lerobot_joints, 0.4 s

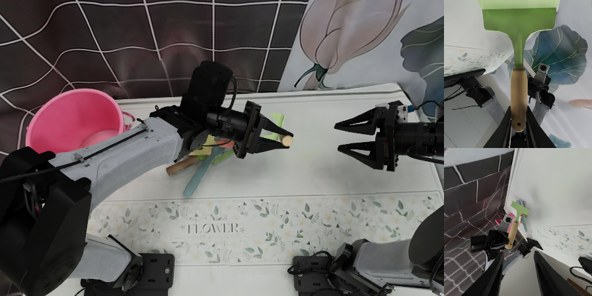R joints -32 89 64 -88 -57 -1, 242 -211 184, 27 83 -50, -55 -29 -78, 49. L joints -33 91 51 3 60 -110, 240 -100 179, -13 -94 -30, 76 -29 58, 21. Camera -3 0 700, 40 4 -92, 2 -100 -4
{"right_j1.pos": -31.6, "right_j2.pos": 88.6, "right_j3.pos": 63.8, "right_j4.pos": -88.2, "right_j5.pos": -57.4, "right_j6.pos": -0.6, "right_grip.pos": 52, "left_j1.pos": -33.2, "left_j2.pos": 90.9, "left_j3.pos": 51.4, "left_j4.pos": 3.4, "left_j5.pos": 59.6, "left_j6.pos": -110.5, "left_grip.pos": 23}

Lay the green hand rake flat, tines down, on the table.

{"right_j1.pos": -34.7, "right_j2.pos": 92.2, "right_j3.pos": 43.6, "right_j4.pos": -80.2, "right_j5.pos": -76.6, "right_j6.pos": 8.6, "right_grip.pos": 52, "left_j1.pos": -33.9, "left_j2.pos": 95.8, "left_j3.pos": 47.1, "left_j4.pos": 21.5, "left_j5.pos": 65.7, "left_j6.pos": -113.9, "left_grip.pos": 0}
